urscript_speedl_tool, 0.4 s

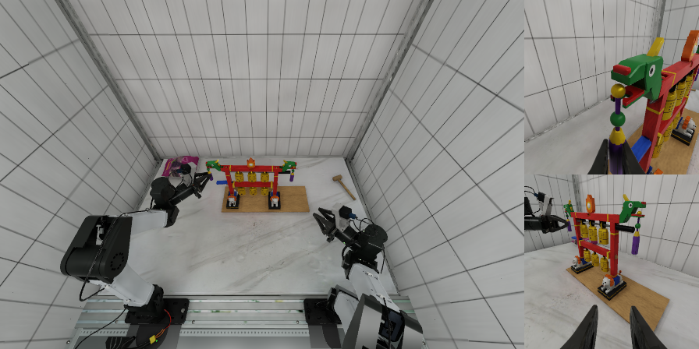R 203 609 323, -67 4 74, 74 1 67, 30. L -227 590 490, 72 1 70, 70 -1 -72, 14. Camera 794, -1 77 64, 100 1 0

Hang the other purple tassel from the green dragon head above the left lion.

speedl(in_tool([0.000, 0.000, 0.000, 0.00, 0.00, 0.00]), a=5) # right
rq_move(172) # right
speedl(in_tool([-0.001, 0.009, 0.009, 0.00, 0.00, 0.00]), a=5) # left
rq_move(254) # left
